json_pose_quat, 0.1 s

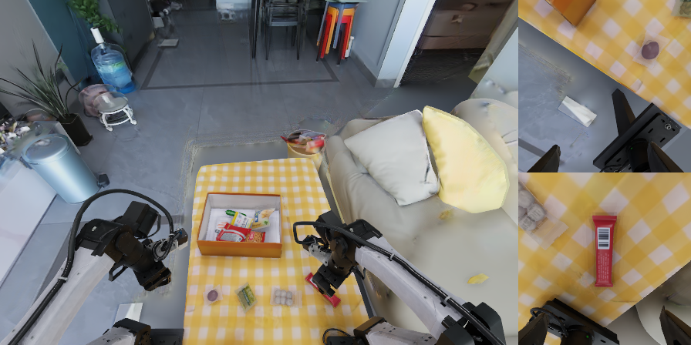R 161 -230 119, 0 -1 -100, 70 -71 0, 91. L 160 250 183, 11 -14 -98, -77 -64 0, 71. Camera -104 -21 859, 68 0 -73, 0 -100 0
{"right": {"position": [0.161, -0.230, 0.119], "rotation": [0.003, 0.926, 0.378, -0.002], "gripper": 0.091}, "left": {"position": [0.160, 0.250, 0.183], "rotation": [0.038, 0.903, -0.421, 0.080], "gripper": 0.071}}

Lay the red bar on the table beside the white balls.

{"right": {"position": [0.162, -0.230, 0.122], "rotation": [0.004, 0.926, 0.378, 0.004], "gripper": 0.092}}
